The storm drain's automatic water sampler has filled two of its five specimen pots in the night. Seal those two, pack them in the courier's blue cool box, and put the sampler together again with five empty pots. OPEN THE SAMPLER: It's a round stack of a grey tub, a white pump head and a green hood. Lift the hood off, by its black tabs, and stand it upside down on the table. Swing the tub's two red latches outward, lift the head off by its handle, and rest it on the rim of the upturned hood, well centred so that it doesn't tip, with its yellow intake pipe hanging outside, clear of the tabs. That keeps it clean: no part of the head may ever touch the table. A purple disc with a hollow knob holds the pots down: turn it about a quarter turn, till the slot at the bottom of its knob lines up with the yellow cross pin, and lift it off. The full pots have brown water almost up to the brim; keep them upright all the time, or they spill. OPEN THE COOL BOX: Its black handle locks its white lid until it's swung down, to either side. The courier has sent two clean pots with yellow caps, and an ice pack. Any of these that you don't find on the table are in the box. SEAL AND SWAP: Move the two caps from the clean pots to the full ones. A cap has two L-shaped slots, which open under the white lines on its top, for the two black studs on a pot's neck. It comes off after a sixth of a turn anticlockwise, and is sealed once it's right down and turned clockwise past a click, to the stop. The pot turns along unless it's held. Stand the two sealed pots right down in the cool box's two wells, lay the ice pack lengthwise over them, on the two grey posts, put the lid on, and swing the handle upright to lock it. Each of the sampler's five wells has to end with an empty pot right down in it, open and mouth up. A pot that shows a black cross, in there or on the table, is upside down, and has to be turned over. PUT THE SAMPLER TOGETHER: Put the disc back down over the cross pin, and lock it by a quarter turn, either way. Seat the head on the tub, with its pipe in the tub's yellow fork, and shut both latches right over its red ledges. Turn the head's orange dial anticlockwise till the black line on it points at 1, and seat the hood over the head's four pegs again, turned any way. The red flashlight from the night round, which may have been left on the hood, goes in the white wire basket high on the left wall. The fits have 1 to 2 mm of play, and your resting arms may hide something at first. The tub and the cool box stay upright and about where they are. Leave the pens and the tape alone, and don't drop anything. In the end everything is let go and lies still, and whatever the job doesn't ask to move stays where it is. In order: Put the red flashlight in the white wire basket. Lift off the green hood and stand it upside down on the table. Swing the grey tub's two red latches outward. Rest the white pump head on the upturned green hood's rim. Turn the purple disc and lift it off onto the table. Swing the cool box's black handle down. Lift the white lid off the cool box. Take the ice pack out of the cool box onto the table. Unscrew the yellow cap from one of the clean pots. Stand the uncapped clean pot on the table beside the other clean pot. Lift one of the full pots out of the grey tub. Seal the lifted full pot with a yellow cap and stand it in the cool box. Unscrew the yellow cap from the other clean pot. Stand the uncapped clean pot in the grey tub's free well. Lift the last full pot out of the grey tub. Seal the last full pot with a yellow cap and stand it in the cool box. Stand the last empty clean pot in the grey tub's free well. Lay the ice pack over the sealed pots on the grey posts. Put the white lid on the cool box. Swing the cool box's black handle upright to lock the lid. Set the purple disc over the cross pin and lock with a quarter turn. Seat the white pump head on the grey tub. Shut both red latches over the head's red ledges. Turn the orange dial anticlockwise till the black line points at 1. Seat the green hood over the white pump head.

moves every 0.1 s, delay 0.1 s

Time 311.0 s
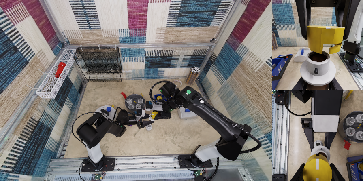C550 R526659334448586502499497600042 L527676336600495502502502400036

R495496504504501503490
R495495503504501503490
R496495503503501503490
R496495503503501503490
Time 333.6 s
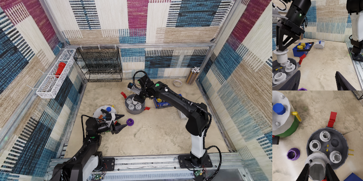C550 R496673378448579532548497587030 L483671332595501532532501405064

R506533564494535497490
R510540555494532496490
R512542533493522495490
R510538519495514494490
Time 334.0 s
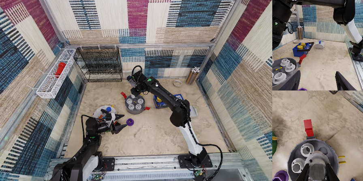C550 R494683397460582540572501569030 L483671332595501532532501405064

R510532509496508494490
R508525508498505496490
R506517509499504497490
R505513508500503498490
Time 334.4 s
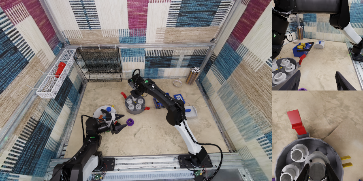C550 R495693398467587536577502564030 L483671332595501532532501405064

R505512508501503498490
R505509508501502498490
R505507508501502498490
R505505509502502498490
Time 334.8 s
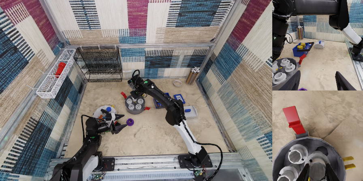C550 R495696398468588535577503564030 L483671332595501532532501405064

R505504508502502498490
R505502508502502499490
R505501508503502499490
R504501508502502499490
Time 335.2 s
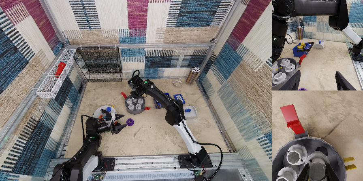C550 R495697398469588535577502564030 L483671332595501532532501405064

R503501507
R501501505
hold
R499498500
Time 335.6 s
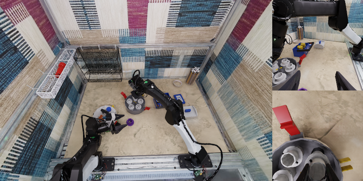C550 R496698400470588536578501562030 L483671332595501532532501405064

R499497500
R499497500
R499497500
R499497500
R499497500
R499497500
R499497500
R499497500
R499498500
R499498500
hold
R500506500499500500490
R500514499498500498490
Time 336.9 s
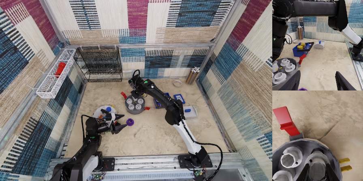C550 R496697400470588537578501562030 L483671332595501532532501405064

R501518498497500498490
R501522498497500497490
R501522498497500497490
R501522497497500497490
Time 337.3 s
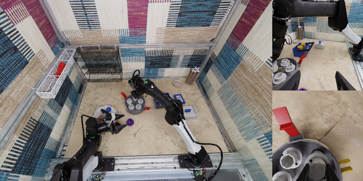C550 R496698401470588537578501562030 L483671332595501532532501405064

R501521499500500500490
R500520501503500503490
R501513500503500503490
R500502500503500503490
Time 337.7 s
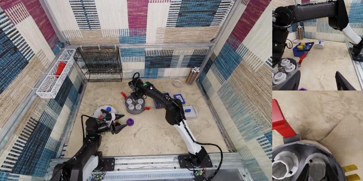C550 R496703401470587538578500562030 L483671332595501532532501405064

R500502500
hold
hold
R500502499
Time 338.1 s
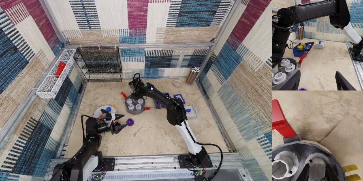C550 R496703401468586540578500562030 L483671332595501532532501405064

hold
hold
hold
hold
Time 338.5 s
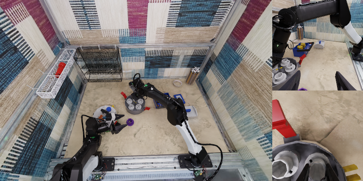C550 R496703401468586540578500562030 L483671332595501532532501405064

R500501500499500500514
R500501500499500500511
R500501499499500500508
R501501498
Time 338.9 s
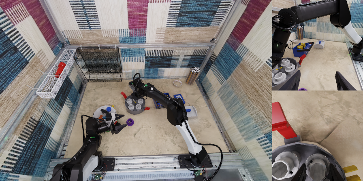C550 R495703401467585541578500562041 L483671332595501532532501405064

R501492498500500500500
R501482499502500501500
R502468500504500503500
R503454500506500505500
R523447505506503505505
R542445509506506504505
R565453516505510503510
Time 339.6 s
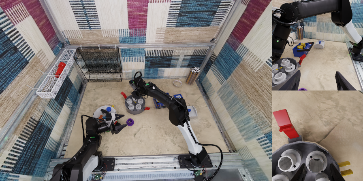C550 R498696402465584543579501561043 L483671332595501532532501405064

R579463520504512501508
R583471519503512500512
R581474517503511500508
R578473515503509500512
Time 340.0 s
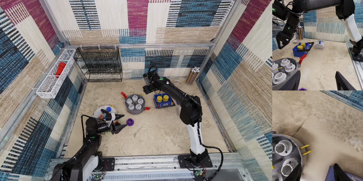C550 R525688409472583549588501548057 L483671332595501532532501405064

R577471514503509500508
R577471514503509499511
R578473511502509499508
R575482505501508498511
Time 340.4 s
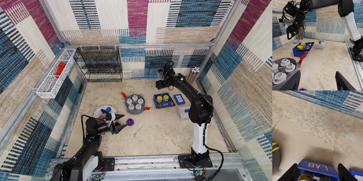C550 R552683416480582554594501534072 L483671332595501532532501405064

R570487501500507498507
R561500493501505498508
R553514486501504499505
R543533478501503499506
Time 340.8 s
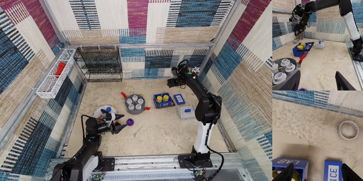C550 R577685418488583555598500522083 L483671332595501532532501405064

R536541479503502499500
R526536484506501499500
R520524491508500499500
R513508500511499499500
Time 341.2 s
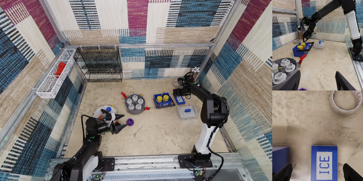C550 R590705406491587549599501516088 L483671332595501532532501405064

R510498504511499499500
R506492506510499499500
R505491505508499499500
R503490503506499499500
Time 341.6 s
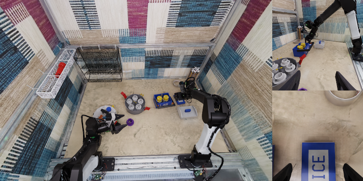C550 R594711405492584553599500515088 L483671332595501532532501405064

R502490501505498500500
R501488501504498500500
R500487501504498500500
R499487501503498499500
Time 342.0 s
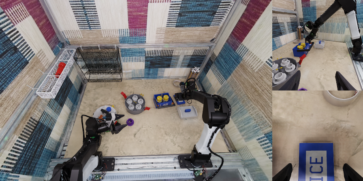C550 R595712405492583555599500515088 L483671332595501532532501405064

R499487501503499499500
R499488500
R499489500
R499494500
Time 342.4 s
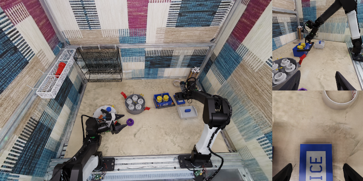C550 R595709406492582557599499516088 L483671332595501532532501405064

hold
R499503499
R499503499
R500503499
R500503499
R501503499
R500503499
R500503499
R500502499
R501502499
R501502499
R501502499
R500502499
R500502499
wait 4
R500507498498499500500
R499512497497499500500
R499520496495499501500
R498527494493499501500
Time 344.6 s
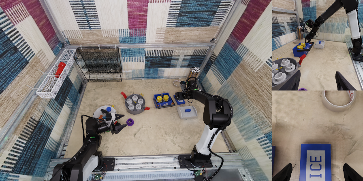C550 R595708406492582557599498516088 L483671332595501532532501405064

R498528494493499501500
R497524494494499501500
R498516496496499501500
R498512498497499501500
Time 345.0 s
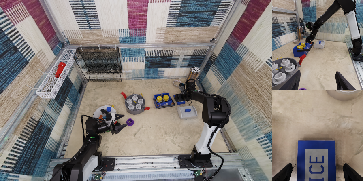C550 R595715404492585552599500516088 L483671332595501532532501405064

R498510499
R498509499
R498508499
R498507499
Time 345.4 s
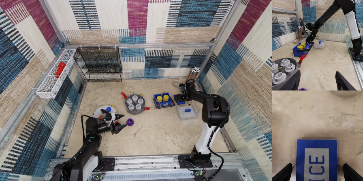C550 R595716404492585552599500516088 L483671332595501532532501405064

R498507499
R498505499499499501481
R498502500499499501481
R499499501500499501474
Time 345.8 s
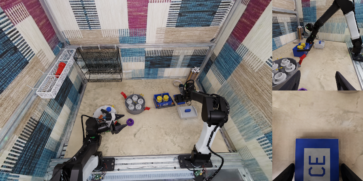C550 R595717403491586550599500516075 L483671332595501532532501405064

R499499501500500500484
R499497501500500500486
R499496501500500500486
R500488503502500500486
R500480504504500500490
R500468506506500500490
R500457507508500500490
R494428505508493500490
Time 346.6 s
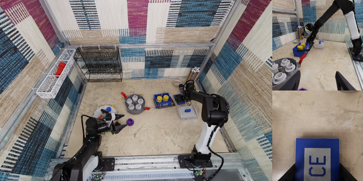C550 R595717403491586550599501517068 L483671332595501532532501405064

R487401507509485499490
R477391507510475499490
R470397501509468499490
R457433487504457499490
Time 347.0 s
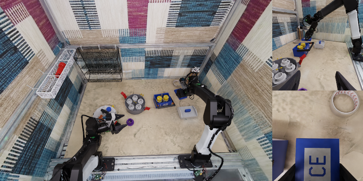C550 R592696406485584552595498530068 L483671332595501532532501405064

R448464478500449498490
R442487473498442498490
R439498476498437498490
R439504477498435498490
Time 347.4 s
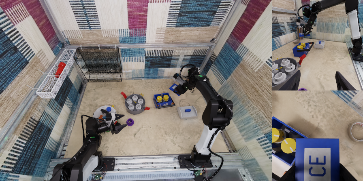C550 R579684403465584541571495571068 L483671332595501532532501405064

R440503475499434499490
R444501472500438500490
R449499470499442501490
R465503472498458501490
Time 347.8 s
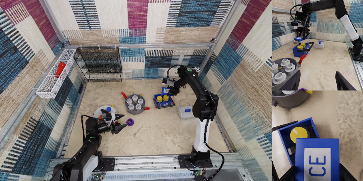C550 R561688401452586513515494599068 L483671332595501532532501405064

R479507475497472502490
R492507476496485502490
R496505485497492502490
R497503489497496503490
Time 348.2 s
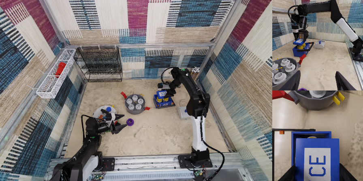C550 R554692397451587498486494599068 L483671332595501532532501405064

R497498494499498503490
R497497495499499503490
R497495495499500503490
R497493495499500503490
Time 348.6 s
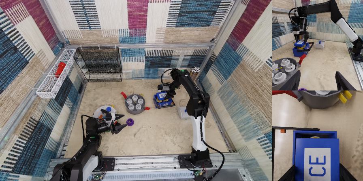C550 R554695396451587496483495598068 L483671332595501532532501405064

R497492495499500503490
R497491495499500503490
R497491495499500503490
R497491495
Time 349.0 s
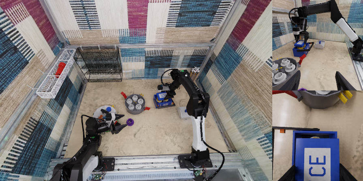C550 R554695396451587496483495598068 L483671332595501532532501405064

R498492495
R499492496
R500493497
R500493498
